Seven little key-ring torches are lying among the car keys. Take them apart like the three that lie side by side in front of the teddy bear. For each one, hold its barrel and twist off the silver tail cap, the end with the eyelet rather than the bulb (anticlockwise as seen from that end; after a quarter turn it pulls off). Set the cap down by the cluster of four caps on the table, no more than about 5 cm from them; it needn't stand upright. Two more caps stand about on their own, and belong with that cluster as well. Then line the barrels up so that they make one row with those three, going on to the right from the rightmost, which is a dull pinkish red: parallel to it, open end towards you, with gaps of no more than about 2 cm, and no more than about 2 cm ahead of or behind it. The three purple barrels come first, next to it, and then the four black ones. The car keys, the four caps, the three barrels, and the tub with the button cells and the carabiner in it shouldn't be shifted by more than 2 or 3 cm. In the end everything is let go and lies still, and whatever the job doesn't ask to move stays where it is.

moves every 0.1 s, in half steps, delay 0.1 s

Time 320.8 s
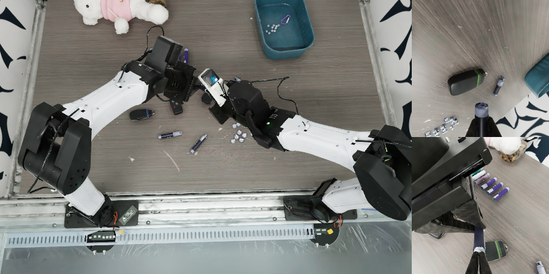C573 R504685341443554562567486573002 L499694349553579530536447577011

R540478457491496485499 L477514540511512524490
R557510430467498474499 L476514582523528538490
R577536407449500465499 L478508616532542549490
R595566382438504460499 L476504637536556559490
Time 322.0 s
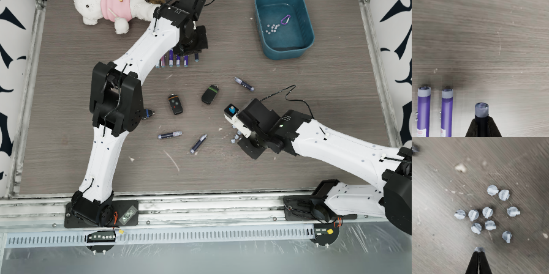C573 R533706312483597520568497573002 L495705387518593531598479507011

R499500483492502505499 L486494503502504508490
R499502483493502503499 L488494504501500506490
R501500484493500503499 L491494503
R501500484493500503499 L492492505
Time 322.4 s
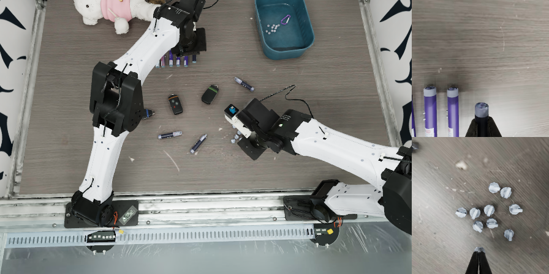C573 R533706312483597519569498572002 L493705386516594530598482502011

R501500484493500503499 L492492505
R501500484493500503499 L491492506
R501500484493500503499 L491492506
R501500484493500503499 L491492506
R501500484493500503499 L493492507
R500500486 L494492506
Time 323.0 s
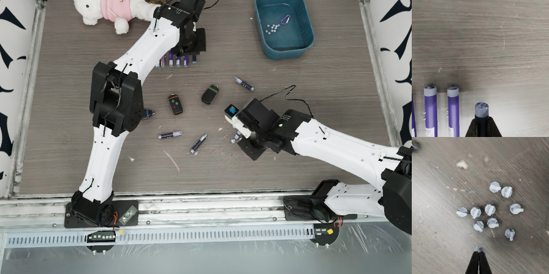C573 R533706311483597518569499572002 L493706386516594530598483502011

R500500488 L493492507
R503502492 L491492506502496504490
R502502494 L491492506502496504490
R502502494 L493492507
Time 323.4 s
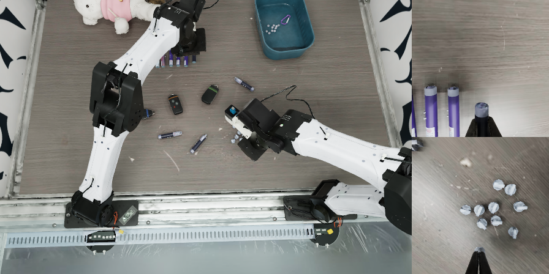C573 R533705311482597517569501572002 L493705386516594530598483502011

R503502495 L493492507
R503502495 L493492507
R503502495 L491494506
R503502495 L491496506
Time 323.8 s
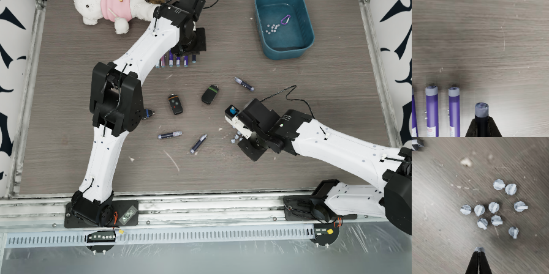C573 R533705310482597516569501572002 L493705386516594530599483502011

R503502495 L491494506
R502504497 L493494507
R503504495 L493494507
R503506495 L493494507
R503506495 L491496506
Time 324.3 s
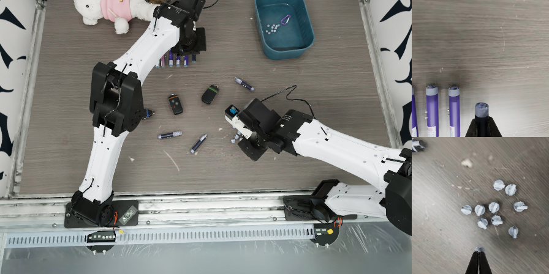C573 R533705310481597517569501572002 L493705386516594531599483502011

R502506497 L491498506
R502504497 L491498506
R502504497 L492498505
R497510493 L495508508
R495518490 L496518509
R495526490 L496530509
R496532495 L494542510
R496534502 L494546510
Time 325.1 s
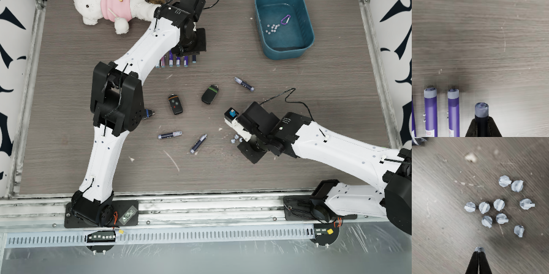C573 R533707309482597516569501572002 L493707386516594530599483502011

R495534504 L494546510
R495530504 L495538511503496502490
R495526504 L495532511504496500490
R495520504 L495520511504496500490
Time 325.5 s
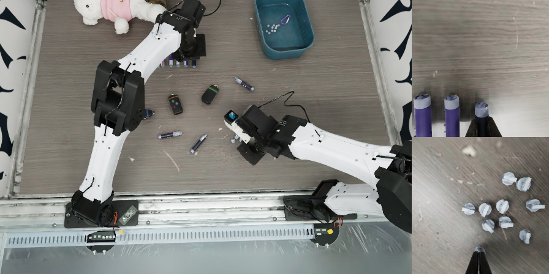C573 R533710309482597516569501572002 L493713386515594530599484502011

R496516502 L495512511504496500490
R496512502 L495512508
R497512501 L494512506
R500512500 L492512505
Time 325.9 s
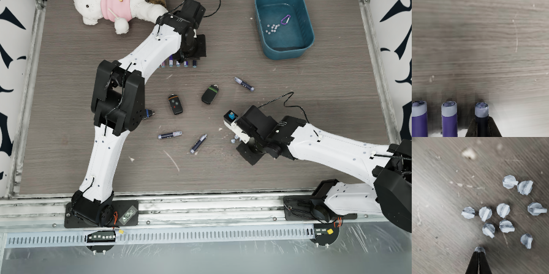C573 R532711309481597516569501572002 L494713387516594531598483502011

R500512500 L491512503
R500512500 L491512503
R500512500 L492512502
R501512498 L492512502
R501512498 L492512502
R501510498 L492512502
